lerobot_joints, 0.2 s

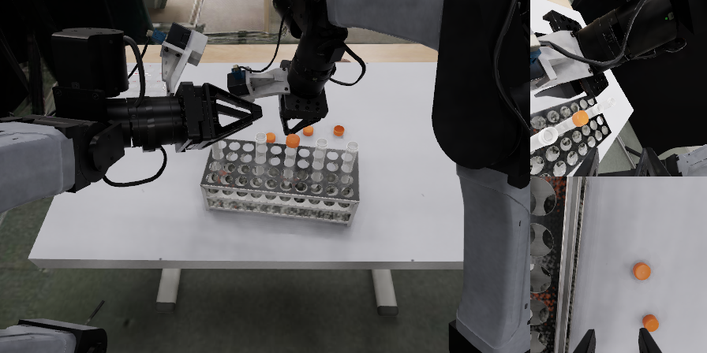R joints 24 121 100 -59 -9 -69, 396 -26 86, 8 20 -98, 99 5 9, 34. L joints -9 73 35 10 60 -31, 289 37 206, 31 -92 -24, -48 -36 80, 36. Camera -56 14 549, 59 0 -81, 0 -100 0
{"right_j1.pos": 23.9, "right_j2.pos": 121.0, "right_j3.pos": 99.6, "right_j4.pos": -59.5, "right_j5.pos": -8.6, "right_j6.pos": -69.2, "right_grip.pos": 36, "left_j1.pos": -8.6, "left_j2.pos": 73.1, "left_j3.pos": 35.0, "left_j4.pos": 10.4, "left_j5.pos": 60.2, "left_j6.pos": -31.1, "left_grip.pos": 39}

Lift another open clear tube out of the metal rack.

{"right_j1.pos": 20.3, "right_j2.pos": 106.8, "right_j3.pos": 83.5, "right_j4.pos": -42.0, "right_j5.pos": -18.5, "right_j6.pos": -66.2, "right_grip.pos": 37, "left_j1.pos": -12.7, "left_j2.pos": 71.4, "left_j3.pos": 41.4, "left_j4.pos": -7.8, "left_j5.pos": 47.0, "left_j6.pos": -20.1, "left_grip.pos": 39}
